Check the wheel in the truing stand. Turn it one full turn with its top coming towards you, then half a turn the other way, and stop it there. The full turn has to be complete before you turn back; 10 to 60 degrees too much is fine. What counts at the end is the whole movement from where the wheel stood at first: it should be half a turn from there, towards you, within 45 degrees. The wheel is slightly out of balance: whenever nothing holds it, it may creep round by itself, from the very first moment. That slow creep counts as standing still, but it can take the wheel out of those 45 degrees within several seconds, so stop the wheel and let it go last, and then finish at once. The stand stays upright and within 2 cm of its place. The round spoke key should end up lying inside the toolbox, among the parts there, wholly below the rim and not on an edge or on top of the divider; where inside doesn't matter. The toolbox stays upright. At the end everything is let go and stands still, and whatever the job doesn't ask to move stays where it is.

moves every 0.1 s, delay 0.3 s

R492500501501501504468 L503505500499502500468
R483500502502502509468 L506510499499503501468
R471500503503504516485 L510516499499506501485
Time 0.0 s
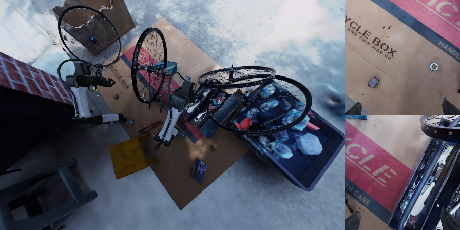C577 R503676319513586549597499477084 L352678353512588546597500474084

R459499503504504522500 L513518499499507502500
R451497502504506526500 L515519497500509502500
R448494500504507529500 L516518496501509502500
R448491498503508530500 L516519495501510502500
R448490497502508531500 L516520496500510502500
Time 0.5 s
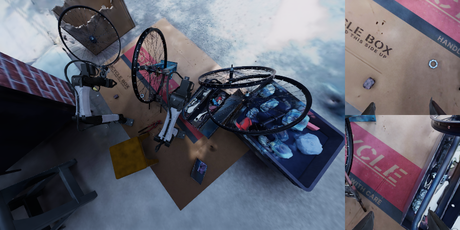C577 R493676320499586551595517473061 L357687353515590540594499467061

R448488495501508531500 L515521496500510502500
R448486494500507531500 L515521497500510503500
R450483492498507531500 L516520496500511503500
R452481491497507531500 L516520497500511502500
R454478490497506531500 L516521498500510502500
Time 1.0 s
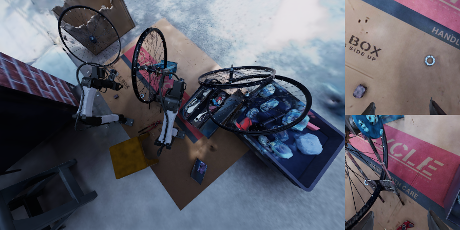C577 R474672320475580554582548467061 L364699352518592535590500455061

R454474488497506530500 L516522498500510502500
R456471487496505529500 L516523497499511502500
R458470485495504529500 L516524498498511502500
R461466484495503528500 L517526498498511503500
R462462482496502527500 L517527499498511503500
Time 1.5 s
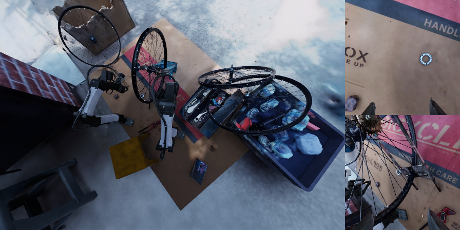C577 R458665316453571553559570460061 L371709351520593530583501444061

R464459479496502526500 L516527498497510503500
R466458477496501526500 L516527499497510503500
R469457475495500525500 L516527499498511502500
R471457474495499524500 L516527498498511502500
R474457473495498523500 L516527497497511502500
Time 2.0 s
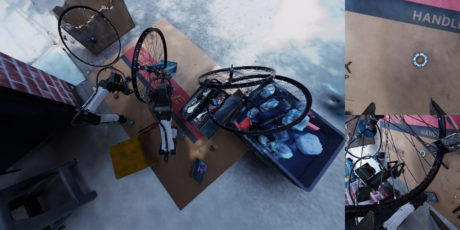C577 R444654310436557551535581454061 L378720351521595524575500434061

R477460473494498522500 L515525498497510502500
R483468478495498517500 L511518498498508502500
R487472479496497514500 L510513498499507501500
R489474482497497512500 L509511499500506501500
R490475482499497511500 L509511499499505501500
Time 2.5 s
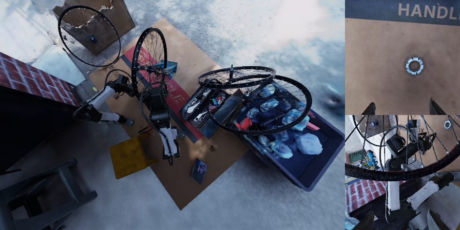C577 R436643302423543548516584449061 L383730350520596518567500426061

R491477483499497510500 L507510499499505501500
R493480485500497508500 L506508500500504500500
R494481487501497507500 L505506500500504500500
R495482487501497507500 L505506499499504500500
R495482487501497506500 L506507499499504500500
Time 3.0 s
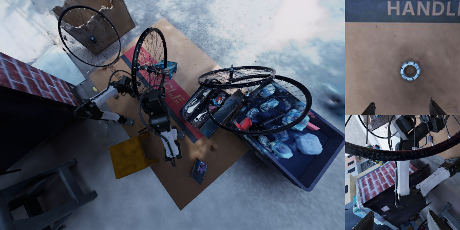C577 R433637298419537545508584446061 L385734350520597516564500423061

R494483487501497506500 L507507500500504500500
R495482487502496506500 L507507499500504500500
R496485490502497505500 L505505499500503500500
R497487491502497504500 L503503499
R498488492502498503500 L503502500
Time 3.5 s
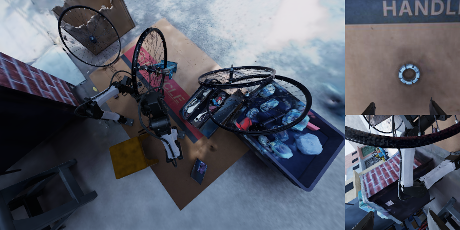C577 R432634295417533544505584446061 L386736350520597515562500421061

R498489492503498503500 L503501500
R498490492503498503500 L503501500
R498491493503498502500 L503501500
R499494494 L502501500
R499495497
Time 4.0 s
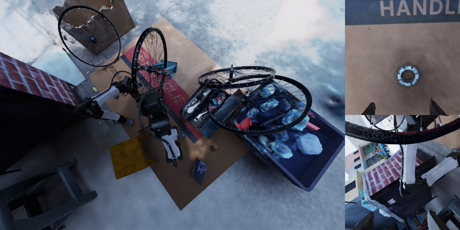C577 R432633294416531544503584446061 L387736350520597515561500421061

R499497498
hold
hold
hold
hold
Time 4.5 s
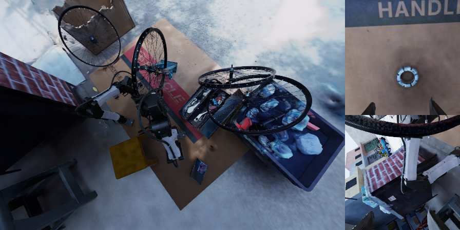C577 R431631293415530543503585447061 L387737350520597515560500420061

L502507500499500500495
L504514499499501500495
L506524498
L508529497
L506528497
L503526497
L500520498
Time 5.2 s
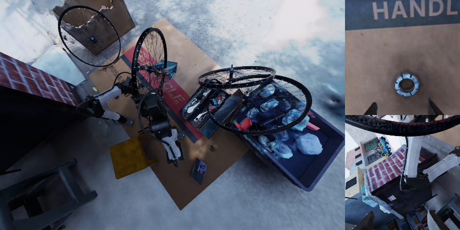C577 R431631293415530543503585448061 L390744351521597515558500419056

L499516498
L498508499
L499503500
L499503500
L499503500
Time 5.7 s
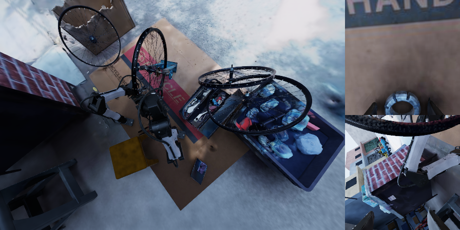C577 R431631293415530543503585448061 L390752350520597514557500418056

L499503500500498500474
L499503500500498500474
L498502499499498500487
L497502499499498501492
L497502499499498501492
L498502499499499501492
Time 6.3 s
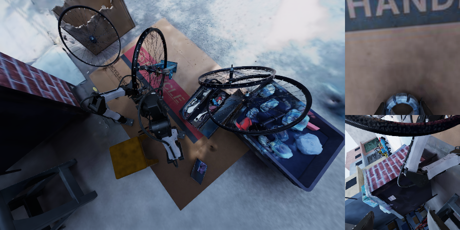C577 R431631293415530543503585447061 L391752350522597515557500418038

L498489499
L498475499
L502453499501499499490
L508432505506499495490
L520417505513496488490
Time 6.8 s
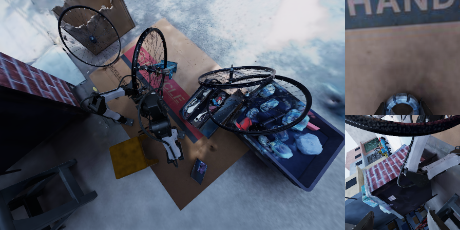C577 R431631293415530543503585447061 L389751348519598510558498419038

L527414496516495483490
L528420480514493480490
L527424472512492478490
L524427466511492475490
L521429461509492473490
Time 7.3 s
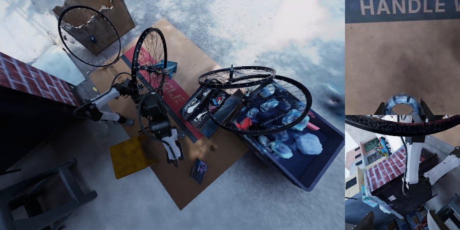C577 R431631293415530543503585447061 L393727340526595517562498421038

L516434458507493471490
L512440456505494471490
L509447458503496472490
L507449461503497472490
L506451468503498472490
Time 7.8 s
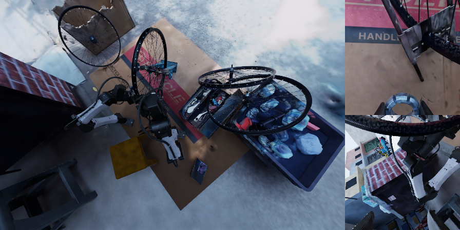C577 R431631293415530543503585447061 L400703323553579531564486424038

L505451471503499472490
L505452476503499473490
L505453478504500474490
L505453483504500474490
L504452485504499474490
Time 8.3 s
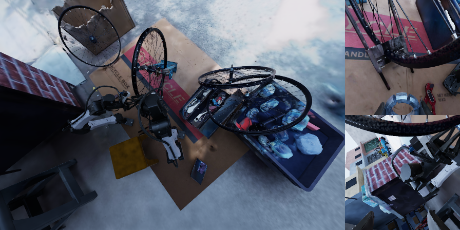C577 R431631293415530543503585447061 L404688310577556531554470422038

L504450487503499474490
L505451489503499474490
L506449491503498474490
L505449492503498474490
L506448493503496475490
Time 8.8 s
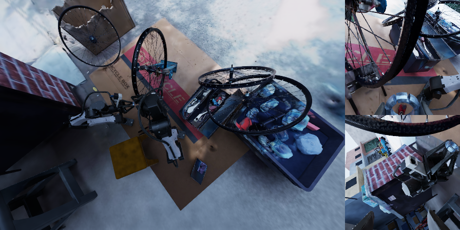C577 R431631293415530543503585447061 L410670302593524529537457418038

L508449494502495476490
L511448499501495484490
L512448506501494491490
L507444508501496493490
L499441506501498491490
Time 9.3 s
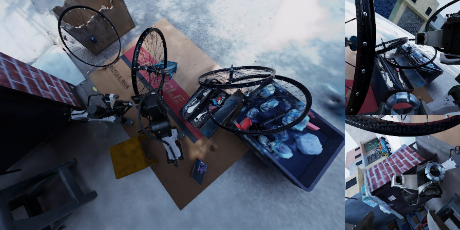C577 R431631293415530543503585447061 L417651297595492529521449417038

L492455503501499492490
L488465503501499493490
L486473502501499494490
L486474502501499493490
L486474502501500493490
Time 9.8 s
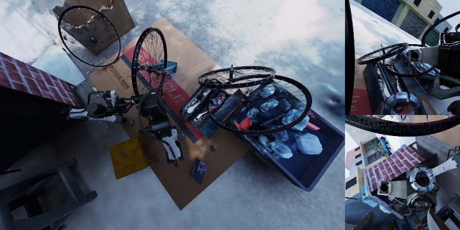C577 R431631293415530543503585447061 L424642298594492532524449417038

L487475502501500493490
L488479501501500494490
L491486500501500496490
L495491500
L498496500
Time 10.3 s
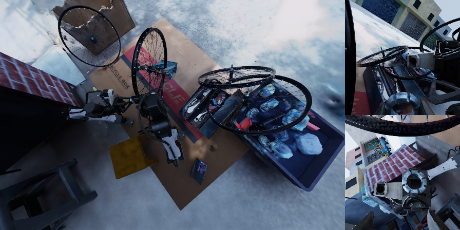C577 R431631293415530543503585447061 L422637299594488533523448418038

hold
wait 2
R495503503
R489506505
R483513509
R480521513495503499500
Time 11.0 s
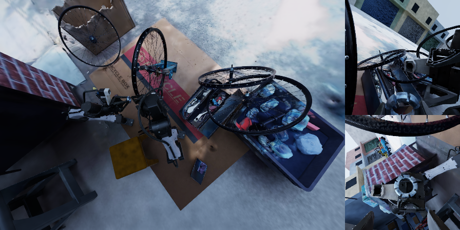C577 R430630292414528542504586450061 L421636299593487533522448418038

R481522516495505499500
R482522516495506499500
R487519514495506498500
R491517512496505498500
R496513510497505499500
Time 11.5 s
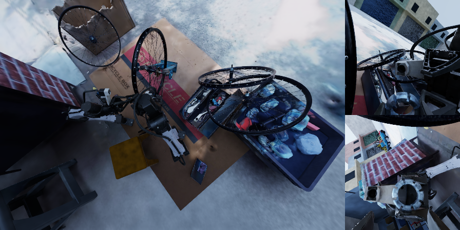C577 R421633295412527539504587450061 L421636299594487533522448417038

R498512508497504499500
R500510505497503498500
R501508504497502499500
R501508503497501499470
R501508503497501499470
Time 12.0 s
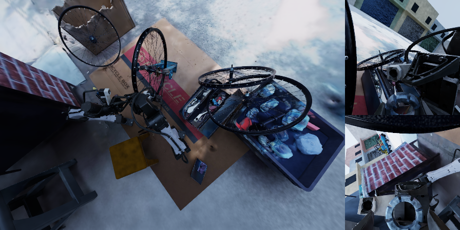C577 R419635298413528542503586449061 L421636299594487533522448417038

R500507503498501499485
R501506503499501499493 L501502499
R501506503499501499493 L501502499
R501505503499501499493 L501502499
R501504503 L501501499500500500523
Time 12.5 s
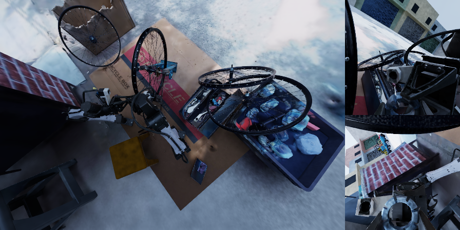C577 R418636297413528541503586448038 L421635299593487533522448417038

R501504503 L501501499500500500523
R500502502 L498502498500500500514
R500497499 L496503498
R506494496 L489504496
R510493494 L482506493
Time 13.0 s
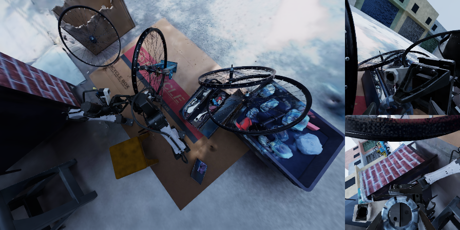C577 R418639299414530541504584446038 L420635299593486533522448417059

R519496498506501498490 L474506493502498502517
R524496501511500496490 L470507495504495503517
R527500503518498492490 L481507504505491506508
R526506506523495489490 L492506512506487508500
R524513509524494486490 L500503515506486509500
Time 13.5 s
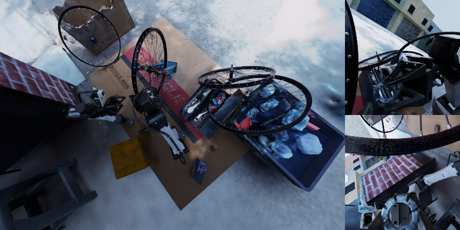C577 R424641302418534547504584446038 L410632295594482530517448416075

R523516510524493483490 L500496514506487507500
R522514509524493482490 L501495513506487507500
R523514510523493480490 L502496513506487508500
R524514510522493479490 L504497513505487509500
R525513510522493478490 L504497513504488509500
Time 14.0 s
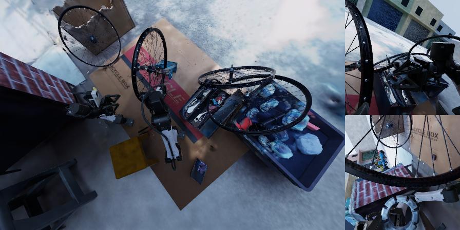C577 R438647309427535559518593467038 L408631298590486541531456416075

R526514510521493477490 L504497512504488508500
R526515511520493476490 L504497512503488508500
R527515510518493475490 L505497512503488509500
R528515509516493475490 L506497512502488508500
R530515508515492474490 L506497512502488508500
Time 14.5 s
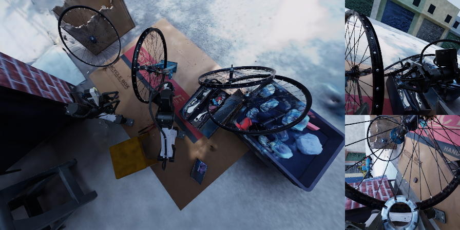C577 R453655316441542569547587487038 L409628303585493553548465419075

R530515507514492473490 L505498512502488508500
R531515506513491473490 L505498512502488508500
R531515504512491472490 L505498512502487508500
R533515502510490471490 L505498513501487508500
R533516501508490471490 L505498514501487508500
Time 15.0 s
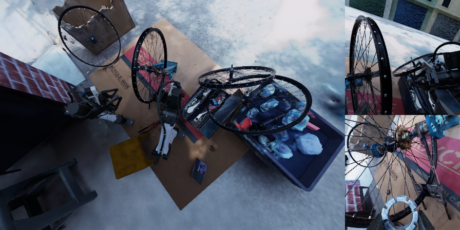C577 R468662320455550574571571495038 L411626306579499561558471424075

R535516499506489470490 L505498515501487507500
R535515497505489470490 L505498515501486505500
R536514495503487470490 L506499514500486505500
R536513493503486470490 L506501514500486506500
R536511491502485470490 L504499515500486505500
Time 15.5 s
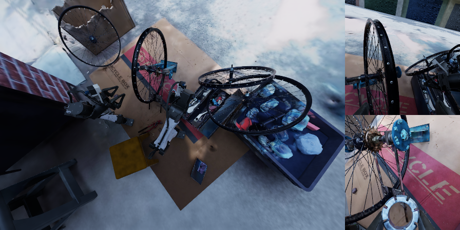C577 R485673319470562572591541502038 L416625309570506572571482432075

R535507490502484470490 L504499515500486504500
R534507487500482471490 L505500515500485504500
R534506486498481471490 L506501515500485504500
R533506483497479472490 L506501515500486504500
R533506482496478474490 L505501514500486503500
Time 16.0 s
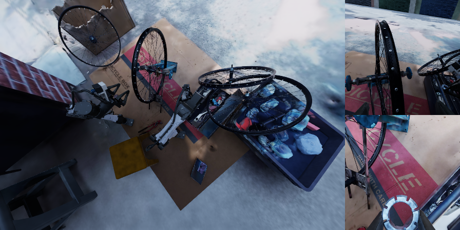C577 R501682314482575564598513513038 L419625313558511580581491442075

R531506479495476476490 L505501514501486502500
R530507478495475477490 L505502514501486502500
R527506477494474479490 L504503514501487503500
R524504478495474481490 L504502512501488502500
R518500484497478485490 L502501510501490501500
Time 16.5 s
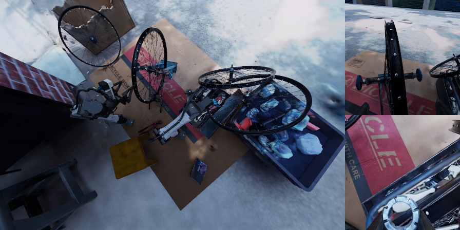C577 R512688305488584552595494532038 L422625317548514587588497452075

R513502489498481487490 L501501508501491500500
R510503492498484490490 L500501507501492500500
R508504493498487492490 L500502506501493500500
R507505494498489494490 L500503506501494500500
R503506497500492496490 L500503506501494501500
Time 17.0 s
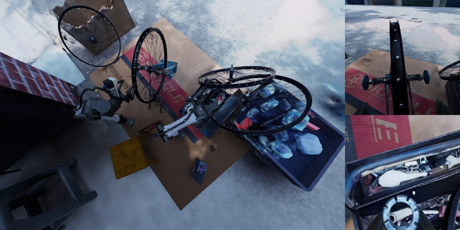C577 R519692297491590542582483554038 L424625320540515590591501459075

R500508500500495498490 L501503506501494501500
R497508503501497500490 L502503506501494501500
R497506505 L502503506501494501500
R496505505502498499490 L501503506501494501500
R496502505503499499490 L500503505501494500500
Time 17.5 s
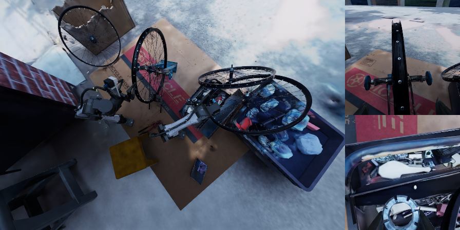C577 R521696294491592538577483561038 L424625321538515591592502461075

R496498505503499499490 L500503504501495500500
R496496505503499499490 L499502504501495500500
R497496505503499499490 L500503504501495500500
R497496505503499499490 L500502503501496500500
R497496505503499499490 L500501502
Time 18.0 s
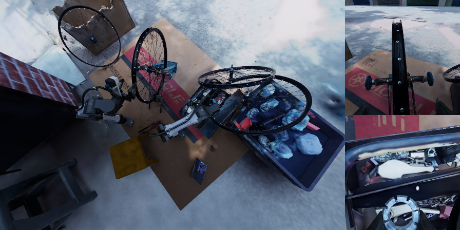C577 R521698294491592537577483561038 L425625321535514592593502464075

R496497505
R497498504
R498499503
R499499503
R499499502
